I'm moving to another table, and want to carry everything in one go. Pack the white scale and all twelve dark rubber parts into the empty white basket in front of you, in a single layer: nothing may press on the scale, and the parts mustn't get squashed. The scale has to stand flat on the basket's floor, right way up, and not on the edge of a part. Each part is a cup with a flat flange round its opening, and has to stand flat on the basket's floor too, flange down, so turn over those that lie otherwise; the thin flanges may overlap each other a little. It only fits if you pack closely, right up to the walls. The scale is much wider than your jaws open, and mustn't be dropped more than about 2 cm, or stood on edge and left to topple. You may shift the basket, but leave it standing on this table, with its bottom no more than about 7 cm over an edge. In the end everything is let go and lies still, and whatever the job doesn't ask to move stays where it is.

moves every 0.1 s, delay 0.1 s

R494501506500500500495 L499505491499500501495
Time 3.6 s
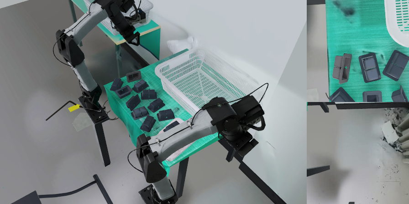C548 R573703386539588527556501417092 L477706534537589524554500416092

R488503512500500501495 L498510481499500502495
R479505519499501501491 L495515470498499502491
R473504522499503501491 L493513463499497501491
R473501519500505500491 L493510466500496500491
R472501518500507500491 L494511468500494500491
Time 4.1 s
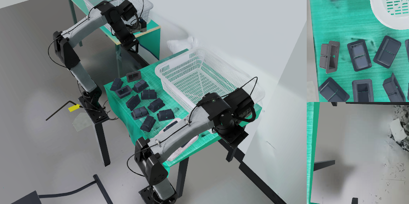C548 R567705395535589528561501421079 L476712523534592520550500414079

R471503519500508500491 L494514469499493501491
R469505521499508501491 L493516467498493501491
R480503511500509500491 L494509480499493500491
R482502511500509500491 L494507485500492499491
R479504515499508500491 L495507485500493500491
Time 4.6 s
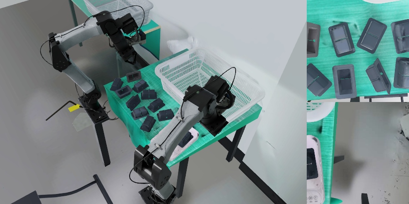C548 R555707405533590527561502421063 L474718510531593518551500414062

R472505521499507500491 L495509481499494500491
R483504514499508500493 L496506489500494500494
R485504515500509500500 L496502496500494499500
R482504518500508500500 L496500500501495499500
R475504525500507500500 L496499500501497499500
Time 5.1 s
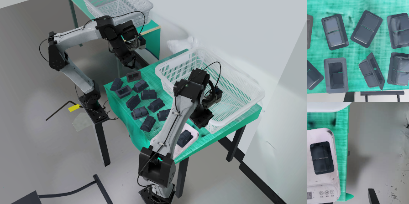C548 R544709414531592525560501420051 L474721505529594519554501416052

R485501517500507499500 L496499500
R485497519502508498500 L497499500
R482496521502507498500 L497500500
R475497528503506499500
R485498520502507499500
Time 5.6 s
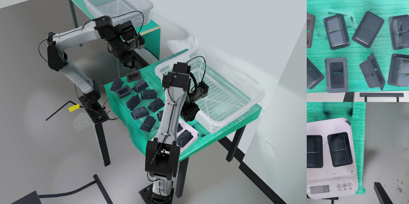C548 R533713423529593522560499420051 L473720505529594520555501417052

R486497518503507499500
R486496518503506498500
R483496520503505498500
R486497518502505498500
R491496514502505498500
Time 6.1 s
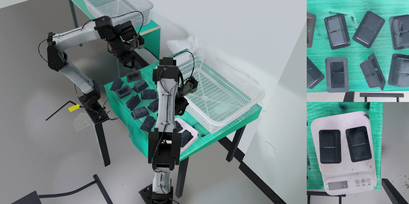C548 R525714431528594520559499419051 L473720505529593520556501417052

R494495512503505498500
R495495510503504498500
R495495509503503498500
R495495508502503498500
R496495508502503498500
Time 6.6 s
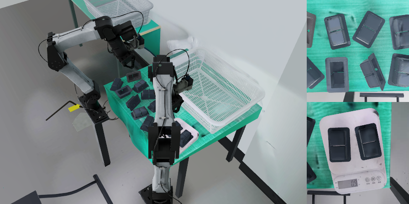C548 R521715435528594519557500418051 L473720505529593520556501417052

R496495509502503498500
R497496508502503498500
R498495506502503498500
R500495504502502498500
R501494503503502497500
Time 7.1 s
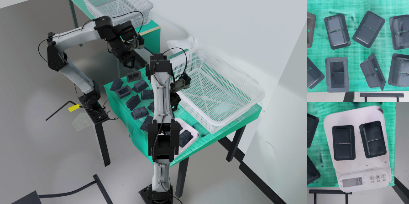C548 R519716437528594518557500417051 L473720505529593520556501417052

R502494503503502497500
R502494502503502497500
R502494502503502498500
R502495502502502498500
R501495502
R501497501
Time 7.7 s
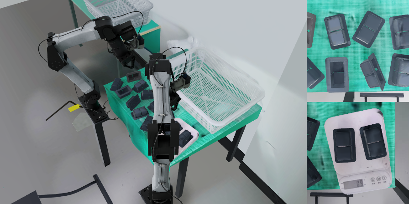C548 R519715437530593520555500417051 L473720505529593520556501417052

hold
hold
hold
hold
hold
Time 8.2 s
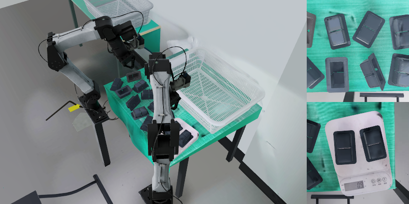C548 R519714437531593520555500416051 L473720505529593520556501417052

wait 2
R494508505500497500500 L496504504499497501500
R488515509500494501500 L492509508498494501500
R481526514499490501500 L487515513497490502500
R477534513496487501500 L484518517496488502500
R477535512495486501500 L486518516496488501500
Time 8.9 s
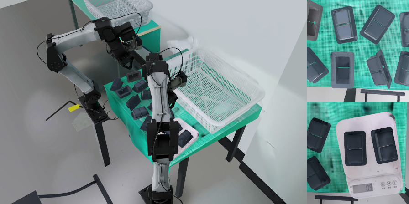C548 R515717442529592525559503419051 L469724508524595521562502421052

R476537512495485501500 L488518517496489500500
R474538513495485501500 L487519517496488500500
R473540513495484501500 L486520518495488500500
R472541513494483501500 L485520518495488500500
R473541512494483501500 L486520518495488500500
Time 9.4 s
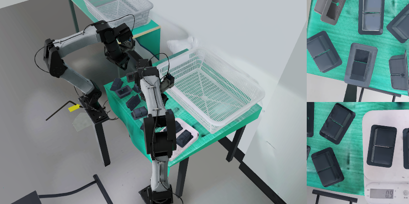C548 R506730450525592529571502430051 L461733515516597520576501435052

R473541512494483501500 L486520518496488500500
R475543510495483501500 L486521518496488500500
R477545509495482501500 L485521518495487501500
R479545507494483501500 L486521518495488501500
R486534501494487501500 L492515513496492500500
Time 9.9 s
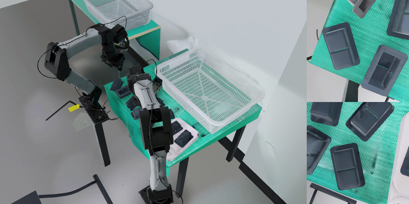C548 R496744458519593533583502444051 L453742522509598518587501451052

R491531497494488501500 L495518510496492500500
R495529497496489501500 L497520510497491500500
R496530497496489501500 L496523509496490501500
R498530494495490501500 L495520508496489501500
R499523493495492501500 L497512506497491500500
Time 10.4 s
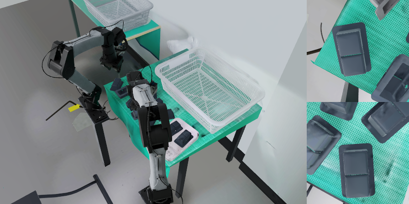C548 R493753460515593533589502455051 L450749526505599515592501460052

R499516493495495501500 L499510505498492500500
R499512494496496501500 L500510505498492500500
R499510495497497501500 L500512504498492500500
R500509495497497501500 L500512504498492500500
R500509495497498501500 L500511504499492500500
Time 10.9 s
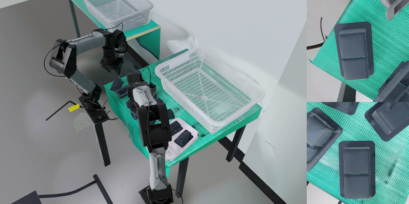C548 R493755460514594532591500458051 L450753526503599513594501466052

R500508495498498501500 L500511504499493500500
R500506497 L500510504499493500500
R501503498 L500507504499494500500
L500504504499495500500
L500503504500496500500
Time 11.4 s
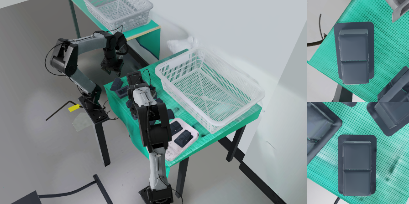C548 R493758458513594530592500461051 L450756526503599511596501471052

L500502504500497500500
L500502504500497500500
L500502504500497500500
L500502504
L499501503
L499500502
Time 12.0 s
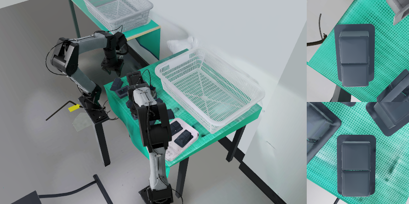C548 R493758458513594530592500461051 L450757527502599511596501473052

hold
hold
hold
R502508507 L500511503
R504518513 L500521506
R506529516498501500500 L498531504
